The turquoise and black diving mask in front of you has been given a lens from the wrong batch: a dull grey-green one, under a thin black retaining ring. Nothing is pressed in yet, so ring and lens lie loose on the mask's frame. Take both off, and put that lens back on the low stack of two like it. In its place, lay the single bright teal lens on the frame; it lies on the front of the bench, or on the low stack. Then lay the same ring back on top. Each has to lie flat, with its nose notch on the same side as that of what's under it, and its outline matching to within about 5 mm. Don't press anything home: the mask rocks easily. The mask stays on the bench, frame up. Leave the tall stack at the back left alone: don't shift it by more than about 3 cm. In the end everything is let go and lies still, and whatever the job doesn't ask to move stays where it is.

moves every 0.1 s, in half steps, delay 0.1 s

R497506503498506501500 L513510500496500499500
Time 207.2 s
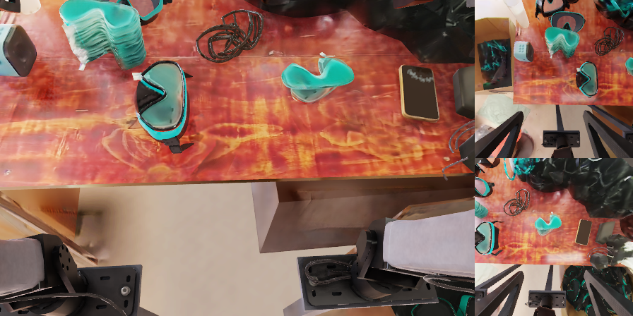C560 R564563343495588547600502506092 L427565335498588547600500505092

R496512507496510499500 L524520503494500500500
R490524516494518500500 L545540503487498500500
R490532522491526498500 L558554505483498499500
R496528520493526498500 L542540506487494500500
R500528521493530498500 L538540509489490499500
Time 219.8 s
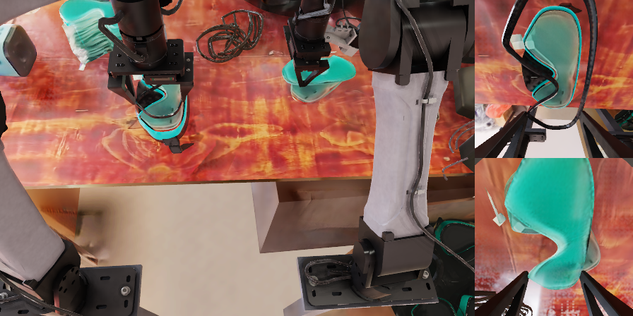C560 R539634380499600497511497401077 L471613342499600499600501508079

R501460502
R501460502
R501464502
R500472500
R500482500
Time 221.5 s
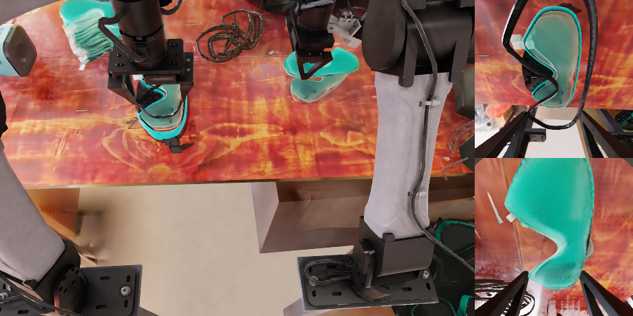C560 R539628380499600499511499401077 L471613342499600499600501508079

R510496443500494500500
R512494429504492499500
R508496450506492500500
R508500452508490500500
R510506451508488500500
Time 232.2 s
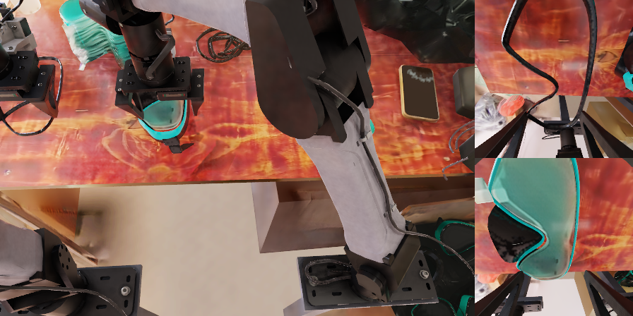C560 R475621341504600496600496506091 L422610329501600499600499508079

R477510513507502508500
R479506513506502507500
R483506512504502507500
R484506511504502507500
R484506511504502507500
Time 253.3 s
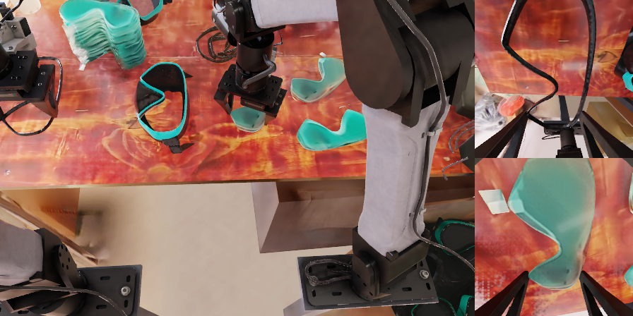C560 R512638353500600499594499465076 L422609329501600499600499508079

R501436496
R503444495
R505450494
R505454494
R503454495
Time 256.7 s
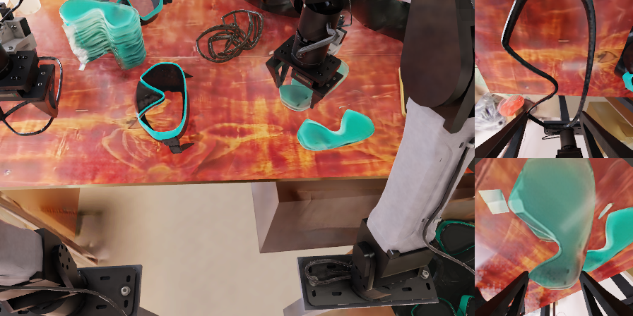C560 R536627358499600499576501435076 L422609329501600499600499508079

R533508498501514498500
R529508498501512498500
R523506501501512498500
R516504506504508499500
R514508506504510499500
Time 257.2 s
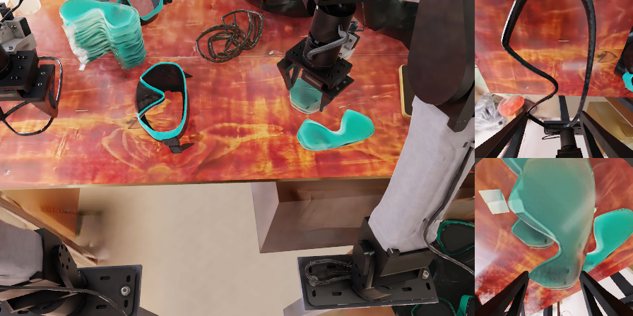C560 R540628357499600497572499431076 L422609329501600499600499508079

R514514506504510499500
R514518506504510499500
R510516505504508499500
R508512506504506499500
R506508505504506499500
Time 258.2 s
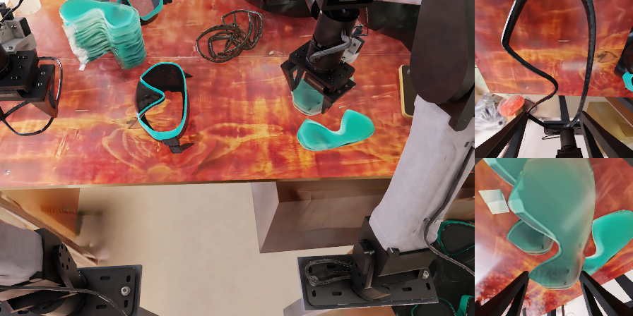C560 R542630358499600499569500428076 L422609329501600499600499508079

R505500503
R505500503
R506500500
R504500501
hold
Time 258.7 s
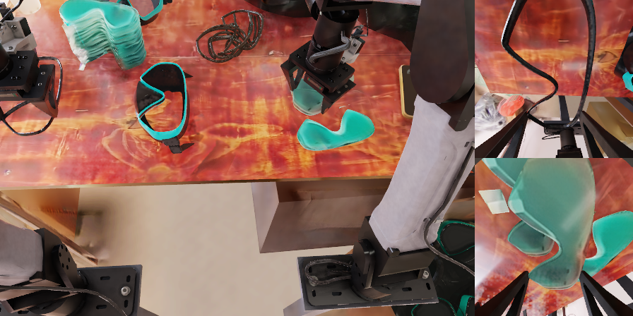C560 R542630358499600499569500427076 L422609329501600499600499508079

hold
hold
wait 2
R503502522
R503504545
R503502543
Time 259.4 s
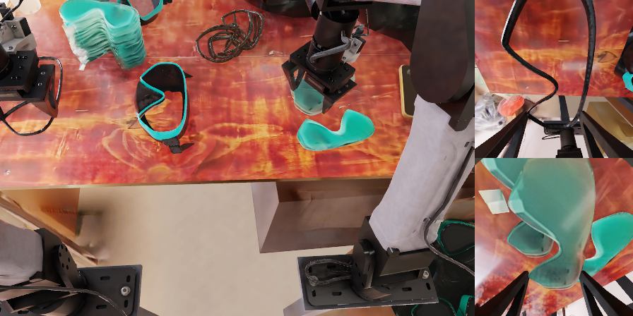C560 R543630360500600501568501427076 L422609329501600499600499508079

R501512546496496501500
R502522533492494500500
R503524537492494500500
R501520525492494500500
R502522514490496501500
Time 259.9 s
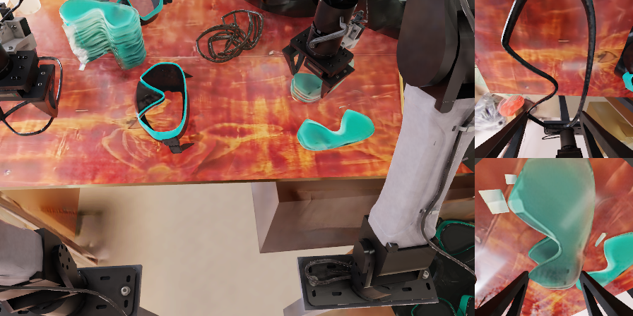C560 R543630370499600504568503426076 L422609329501600499600499508079

R502524508490496501500
R504528505489498499500
R504530505489498499500
R502530508492500500500
R501526510492500500500
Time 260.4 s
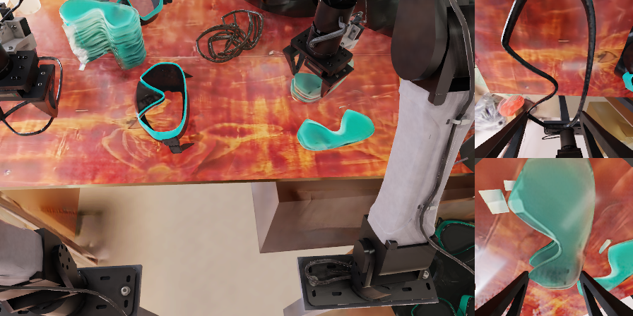C560 R544633371500600502567502426076 L422609329501600499600499508079

R501524510494500500500
R499524511
R498522509
R498520509
R498520509
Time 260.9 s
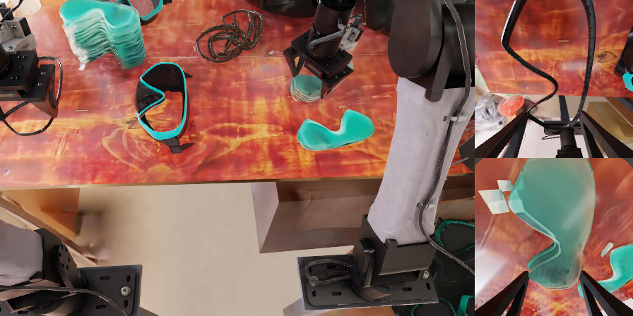C560 R544634371500600501567501425076 L422609329501600499600499508079

R498518509
R498518509
R500514506
R499506504
hold
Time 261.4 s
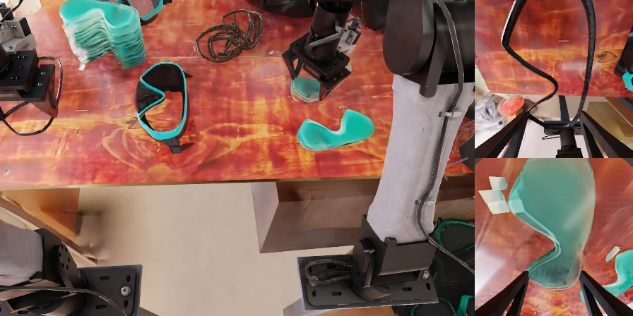C560 R544637372500600499567499425076 L422609329501600499600499508079

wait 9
R494502495
R491500492498498501500
R491500492
R491500492
R494500493
R496500493
R496500493
R496500493
R496500493
R496500493
R496500493
R496500493
R496500493
R498500492
R498500494
R498500494
R498502494
R499500496
hold
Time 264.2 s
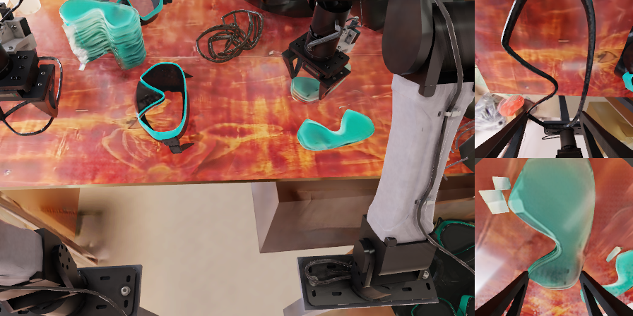C560 R544637372500600499567499426076 L422609329501600499600499508079

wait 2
R499498502
R497500503
R497500503
R497498503
R497500503502500501517
R497500505502500501517
R497500505501500502511
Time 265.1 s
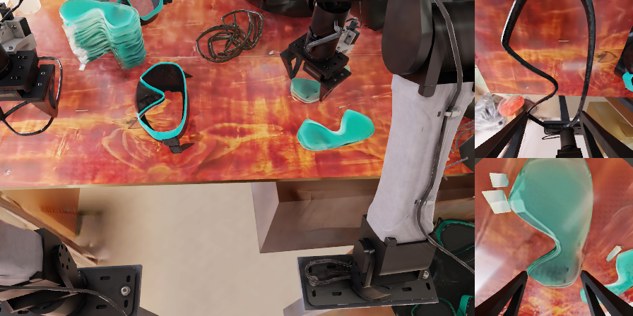C560 R544637372500600499567499426091 L422609329501600499600499508079

R497498505
R499498504
R499498504
R499498504
R501498504
R501494504
R501490504
R501476504
R501462504
R503446489502512499500
R503436470502522499500
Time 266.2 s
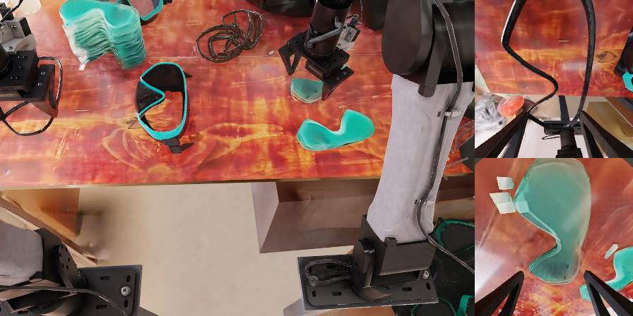C560 R544634372500600499567499426091 L422609329501600499600499508079

R507442441502530499500
R509452418502536499500
R510472403498538501500
R511486405498538501500
R509492414500538500500
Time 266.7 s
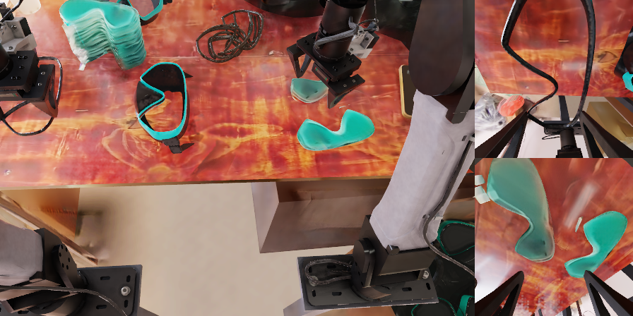C560 R545627357500600497552498415091 L422609329501600499600499508079

R509494426504536501500
R506494450508530500500
R505502467511526501500
R502512479511522501500
R502516480509520502500
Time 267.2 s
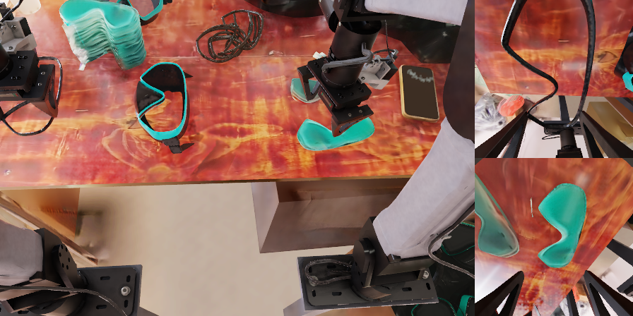C560 R547627344500600495537496407091 L422609329501600499600499508079

R502514487509518502500
R500508494511516501500
R502504499511512501500
R501506502511510501500
R501510504508510500500
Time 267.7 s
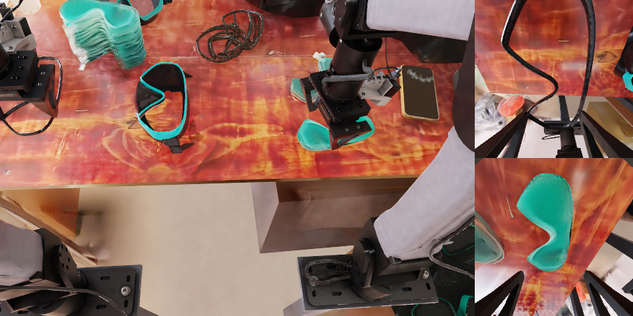C560 R547630341499600496530496405091 L422609329501600499600499508079

R501514504508510500500
R501514504508510500500
R501512504506508500500
R501506504506506500500
R502504506506504500500
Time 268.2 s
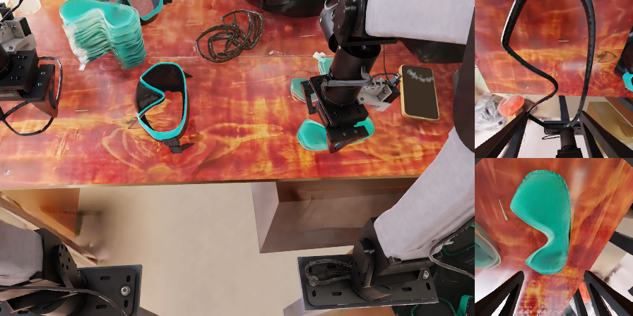C560 R547631340499600497526497404091 L422609329501600499600499508079

R501504504506504500500
R501504504506504500500
R501504502506502500500
hold
R502496506
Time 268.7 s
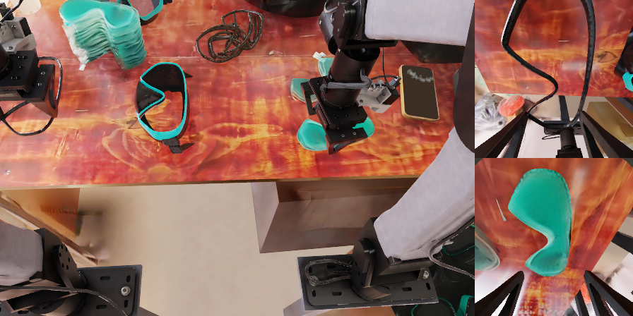C560 R547633340499600497526498403091 L422609329501600499600499508079

R502494506
hold
hold
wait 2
R499510498
R499518498
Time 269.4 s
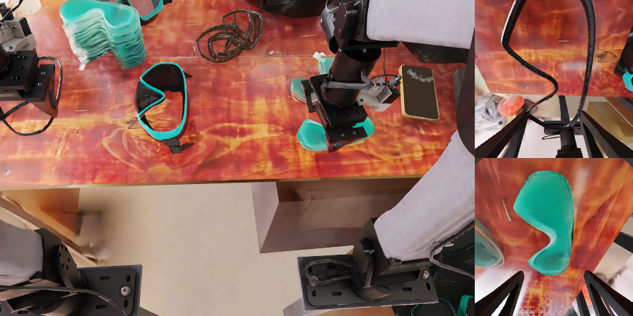C560 R547632341499600500525500403091 L422609329501600499600499508079

R495524504
R492526509
R491526511
R490530509
R491534505493500498500
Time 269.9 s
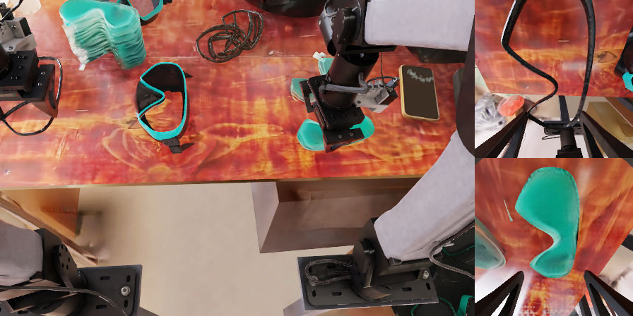C560 R546634342498600503525503403091 L422609329501600499600499508079

R492534502493500498500
R494532502493500498500
R494530502493500498500
R498526499493500498500
R497522497493500498500
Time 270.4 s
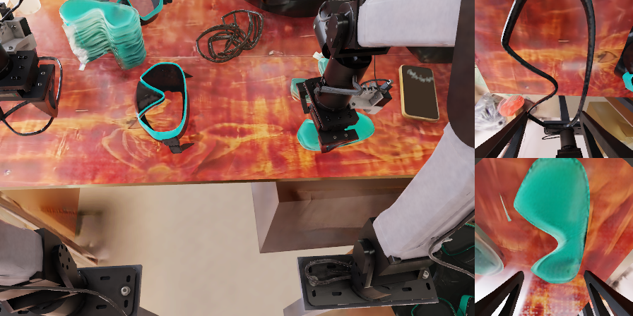C560 R545637343498600502524502403091 L422609329501600499600499508079

R497518497493498498500
R498518494493498498500
R498518494493498498500
R498518494493498498500
R499516496
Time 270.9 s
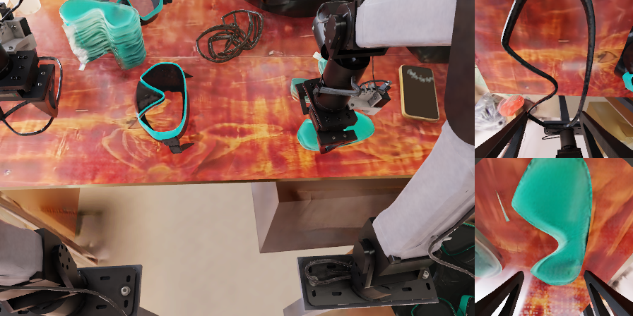C560 R545638343499600501524501403091 L422609329501600499600499508079

R499510498
hold
hold
R500502500500500500495
R500502500500500500495
R500502500500500500490
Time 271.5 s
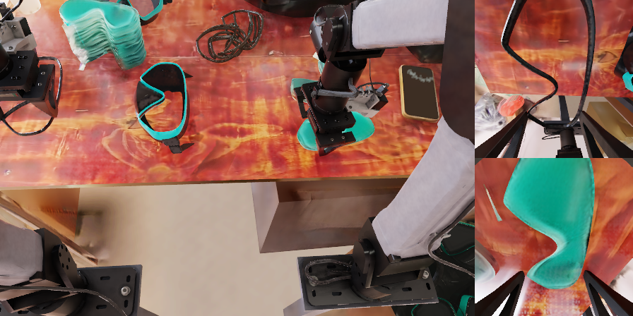C560 R545639343499600499525500403088 L422609329501600499600499508079

R500502500500500500490
R500502500500500500490
R500502500500500500492
R500502500500500500494
R500502500500500500495
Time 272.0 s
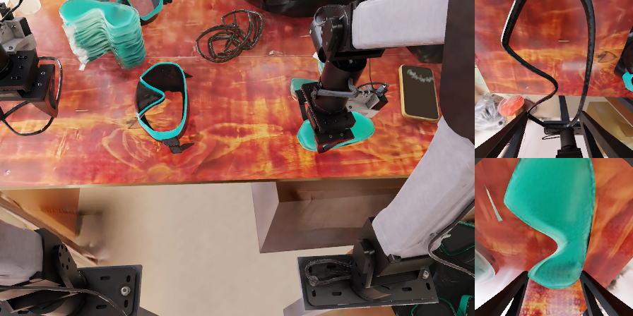C560 R545639343499600499525500403077 L422609329501600499600499508079

R500502500500500500495
R500502500500500500505
hold
R500498500
R500494500
R500484500
R500474500
R500460500
R500448500
R500440500
R501436502
R502444499
R501450498
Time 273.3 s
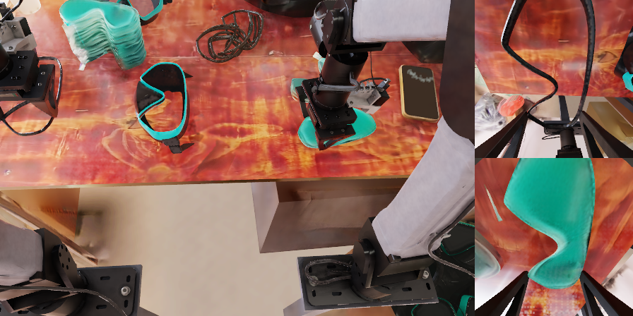C560 R545636343499600498525498403077 L422609329501600499600499508079

R501454498
R500456500
R501456502
R501456504
R501462502
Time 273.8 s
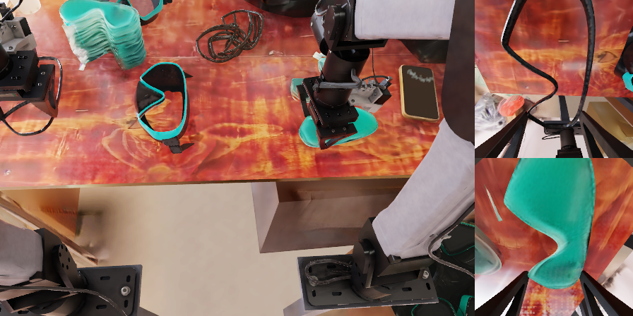C560 R545633343499600499525499403077 L422609329501600499600499508079

R501478498
R502494493
R502502493
hold
hold
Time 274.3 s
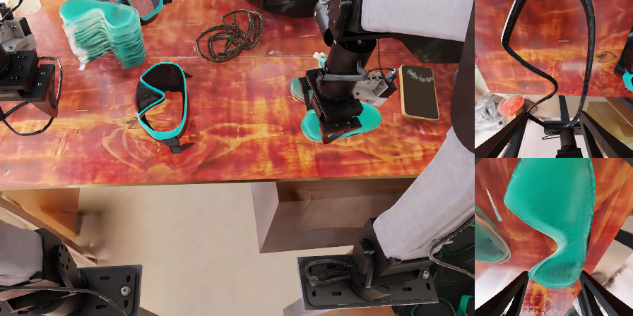C560 R545630342499600499525499403077 L422609329501600499600499508079

R499502504
R499502504
R499502504
R501502502
R501502502
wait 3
R499486502
R499470502
R490444501500498500500
R482424495498496499500
R463420488498480499500
R452422481496466499500
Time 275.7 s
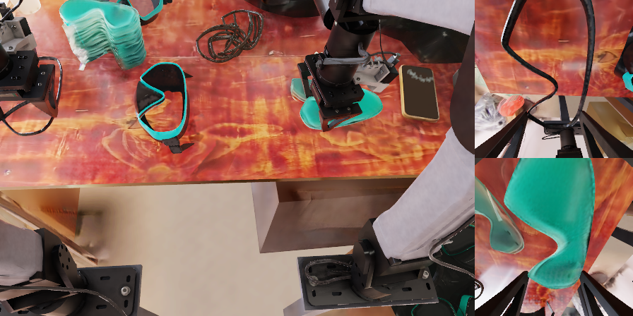C560 R541621346498600502527502404077 L422609329501600499600499508079

R440440474495456497500
R434456474493450498500
R426474476493446496500
R423488481493446496500
R423504486492446494500
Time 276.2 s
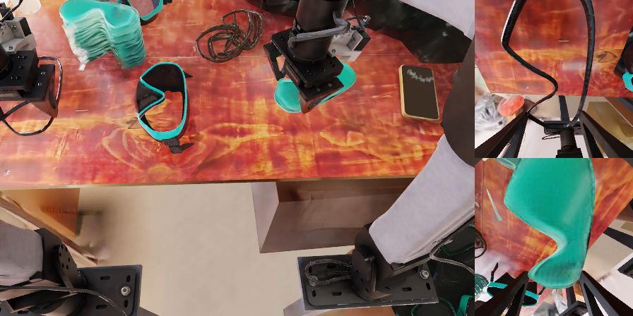C560 R526610345497600503554504416077 L422609329501600499600499508079

R425514487492446494500
R424514491492444494500
R423510494494444495500
R421508495494444495500
R422510492494444495500
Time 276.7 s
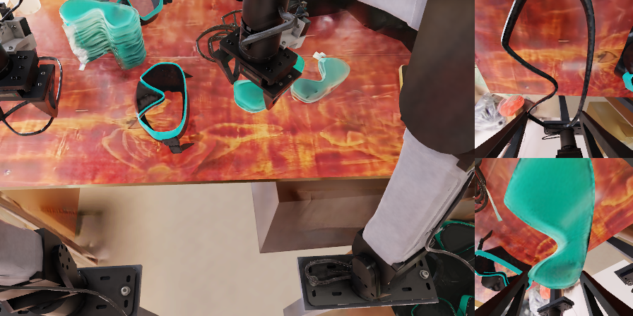C560 R508611345497600502579503438077 L422609329501600499600499508079

R422510492494444495500
R422512492494444493500
R422514492494444493500
R427514493494444493500
R455516490494458493500
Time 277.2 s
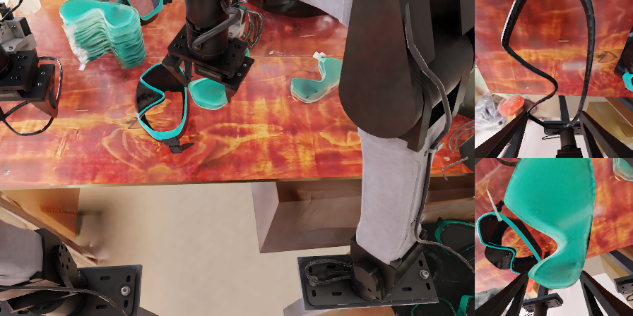C560 R490610345497600501594504467077 L422609329501600499600499508079

R462516491494462493500
R466516490494464493500
R458516494494464493500
R468520491494470493500
R478526490494474493500
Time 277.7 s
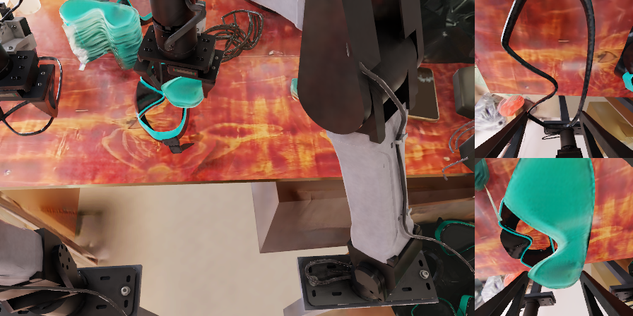C560 R480610345497600501599503486077 L422609329501600499600499508079

R486528489494476493500
R485528492494478495500
R482528495496480495500
R484526494496482495500
R486528496497482497500
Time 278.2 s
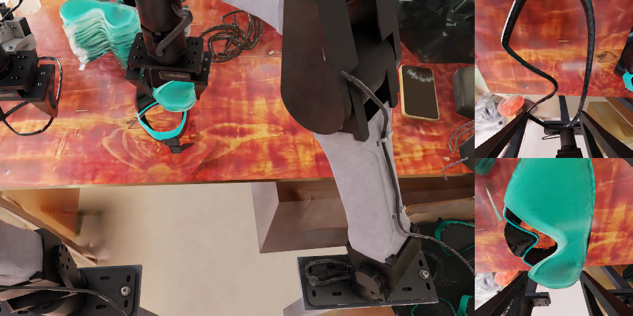C560 R478613345498600500600502495077 L422609329501600499600499508079

R493532496497482497500
R495532497497484497500
R495530497497488497500
R495530497497490497500
R495530497497492497500
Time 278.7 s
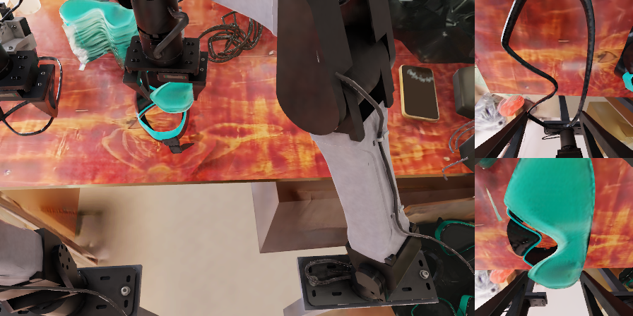C560 R477613344498600500600502500077 L422609329501600499600499508079

R495530497497492497500
R495530497497492497500
R495528497497494497500
R498520499
R498510501
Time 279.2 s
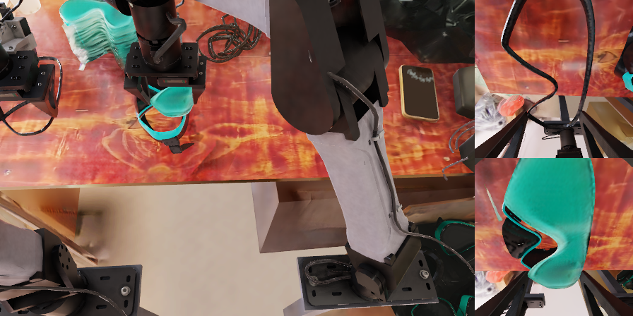C560 R477617344500600498600500504077 L422609329501600499600499508079

hold
hold
hold
hold
R493506490500504500500
R485510484500508500500
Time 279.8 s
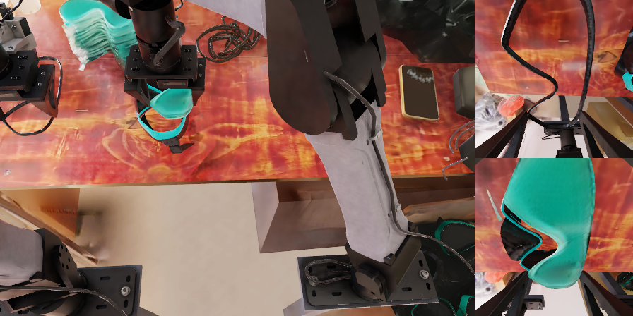C560 R476617344500600499600500504077 L422609329501600499600499508079

R482512480500510500500
R480510489500508500500
R485514498500506500500
R489514503
R485512507501502502500
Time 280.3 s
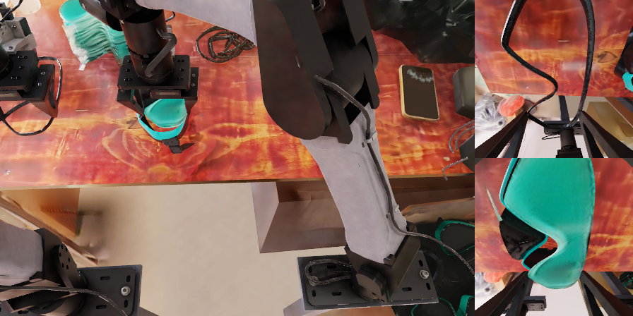C560 R474620341501600497600499504077 L422609329501600499600499508079

R483508507
R485504505
R485502505
R487500504503500503500
R489498505
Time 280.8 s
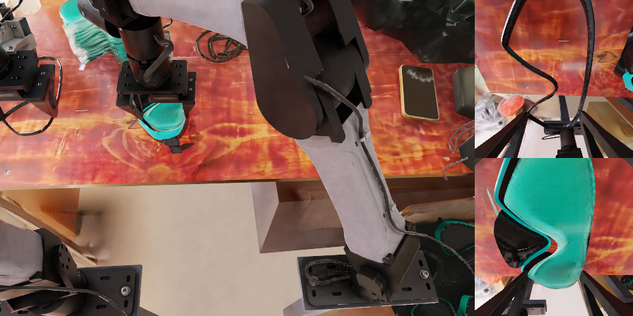C560 R472623341501600498600499505077 L422609329501600499600499508079

R491498505
R493498504
R493496504
R493496504
R493496504
R493496504
R495496504
R497496503
